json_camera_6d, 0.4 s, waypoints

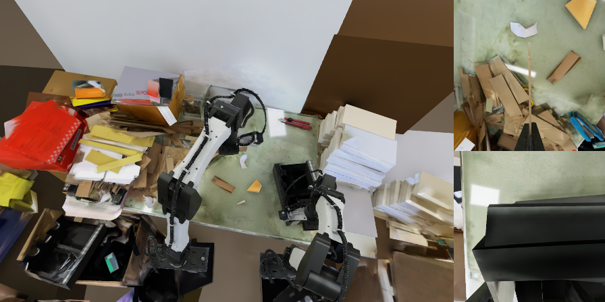R 296 260 935, -1 50 87, -6 -86 50, 61. L 4 -11 876, 0 34 94, 6 94 -34, 1. Camera 979, 1 -49 -87
{"right": {"position": [0.296, 0.260, 0.935], "rotation": [-0.998, 0.044, -0.037, -0.057, -0.864, 0.500], "gripper": 0.061}, "left": {"position": [0.004, -0.011, 0.876], "rotation": [0.998, -0.056, 0.019, 0.059, 0.938, -0.342], "gripper": 0.001}}

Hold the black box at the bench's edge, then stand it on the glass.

{"right": {"position": [0.298, 0.259, 0.936], "rotation": [-0.999, 0.037, -0.036, -0.050, -0.865, 0.499], "gripper": 0.019}, "left": {"position": [0.004, -0.012, 0.878], "rotation": [0.998, -0.062, 0.019, 0.065, 0.938, -0.341], "gripper": 0.000}}
